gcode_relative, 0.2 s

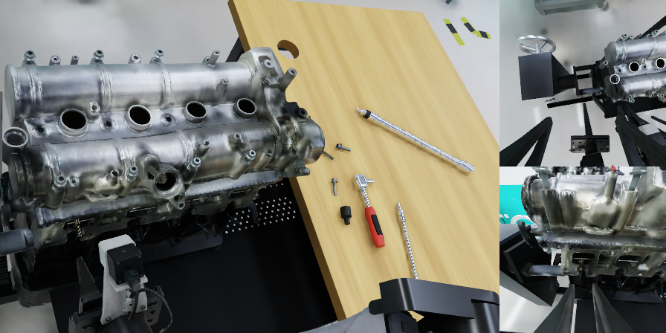R 225 100 102, 94 20 -29, 20 -98 0, 27. L 270 274 307, 44 -2 -90, 0 -100 2, 92. Camera 1 214 740, 44 -44 -78, -22 -90 38

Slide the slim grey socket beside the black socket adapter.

T1 G91 G1 X-0.8 Y5.8 Z0.1 A0.0 B-0.2 C0.1 S26.5
